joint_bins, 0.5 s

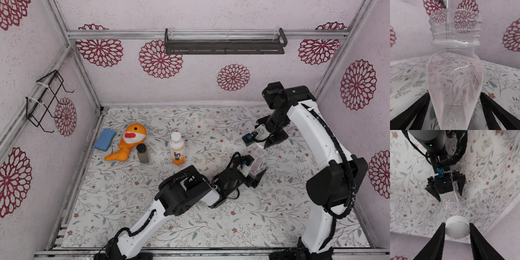R joints 14 112 118 -91 -6 -102, 359 -194 217, 10 12 -99, 89 44 14, 39. L joints -56 144 75 66 -5 -1, 355 -197 57, 62 -78 -5, -78 -62 1, 85. Camera -130 59 878, 64 0 -77, -1 -100 0

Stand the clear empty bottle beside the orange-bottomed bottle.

128 128 128 128 128 128 75 128 128 129 128 128 128 228
